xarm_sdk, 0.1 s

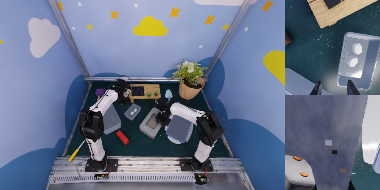R 258 -89 57, -8 15 -99, -57 -81 -8, 28. L 405 179 131, 30 -15 -94, -44 -90 0, 32. Camera -121 65 880, 63 -2 -78, -1 -100 2
right.set_servo_cartesian([257.9, -88.7, 57.1, -175.3, 8.5, -34.5])
right.set_gripper_position(257)
left.set_servo_cartesian([404.5, 178.6, 131.3, -179.9, -19.6, -26.4])
left.set_gripper_position(289)

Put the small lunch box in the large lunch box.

right.set_servo_cartesian([258.9, -84.0, 51.2, -175.1, 9.1, -34.8])
right.set_gripper_position(0)
left.set_servo_cartesian([411.3, 164.1, 108.7, -179.7, -19.6, -31.4])
left.set_gripper_position(279)
